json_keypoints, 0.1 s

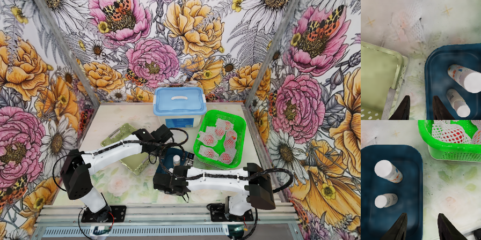R 143 -91 135, 57 -17 -80, -31 -95 -2, 41. L 266 46 130, 34 -8 -94, -35 -94 -4, 31. Camera -142 -55 879, 64 -1 -77, -1 -100 1
{"right": {"points": [74.3, -70.7, 231.9, 152.2, -62.1, 136.0, 133.2, -120.2, 134.8]}, "left": {"points": [224.8, 56.2, 242.2, 257.2, 22.3, 128.9, 274.9, 69.8, 131.1]}}

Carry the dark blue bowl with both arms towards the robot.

{"right": {"points": [73.8, -70.0, 231.3, 151.9, -60.9, 135.5, 131.5, -119.1, 133.2]}, "left": {"points": [224.9, 56.1, 250.2, 254.8, 13.6, 139.0, 271.8, 62.3, 137.0]}}
